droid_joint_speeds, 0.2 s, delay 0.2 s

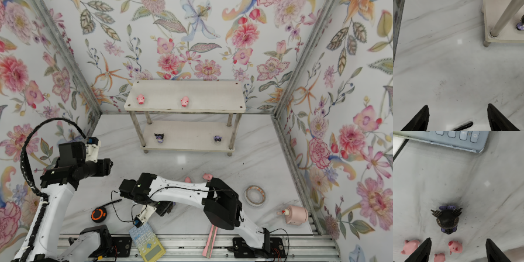R joints 74 125 109 -75 13 -66, 151 89 76, 21 -8 -97, 64 77 7, 65. L joints 10 57 52 -47 8 8, 270 335 185, 63 -1 -78, -1 -100 1, 71. Camera -125 -57 876, 64 0 -77, 0 -100 0

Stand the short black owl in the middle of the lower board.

[0.00, -0.02, -0.03, 0.02, 0.00, -0.02, 0.30, 0.00, 0.00, 0.00, 0.00, 0.00, 0.00, 0.23]
